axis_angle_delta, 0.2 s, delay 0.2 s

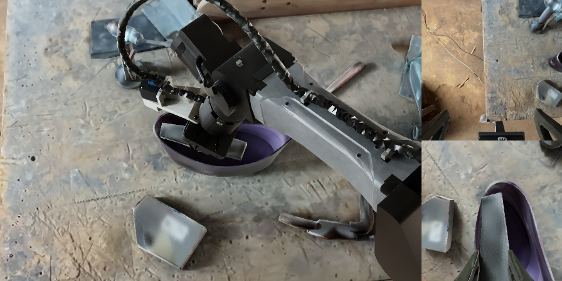R 339 9 109, 10 31 -95, 89 -45 -5, 32. L 278 330 298, 45 0 -89, 0 -100 0, 93. Camera 2 1 859, 40 -1 -92, -7 -100 -2

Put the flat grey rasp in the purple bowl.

right position: 0.5 -2.9 2.2; rotation: 0.19 -0.19 0.96 22.4; gripper: 0.0
left position: 0.0 0.0 0.0
